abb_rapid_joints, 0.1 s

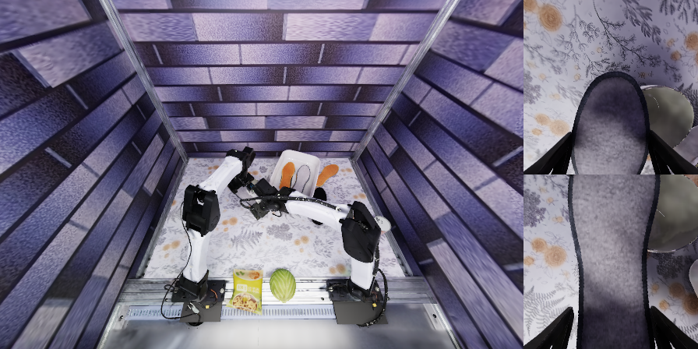R joints 51 114 89 -36 2 6, 319 71 97, 34 35 -87, 70 -72 -1, 80. L joints -21 126 116 -77 -8 -66, 422 169 115, 14 14 -98, 70 -72 0, 79. Camera -56 59 798, 64 0 -77, -1 -100 0
T_ROB_R: MoveAbsJ [50.9,114.0,88.7,-35.6,2.2,5.7], vmax, fine, tool0;
T_ROB_R: g_MoveTo 80.0;
T_ROB_L: MoveAbsJ [-21.3,125.6,115.6,-76.8,-8.5,-65.7], vmax, fine, tool0;
T_ROB_L: g_MoveTo 79.5;

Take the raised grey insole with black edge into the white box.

T_ROB_R: MoveAbsJ [50.8,114.3,89.3,-35.9,2.5,6.0], vmax, fine, tool0;
T_ROB_R: g_MoveTo 74.4;
T_ROB_L: MoveAbsJ [-21.3,125.6,115.6,-76.7,-8.5,-65.7], vmax, fine, tool0;
T_ROB_L: g_MoveTo 76.5;
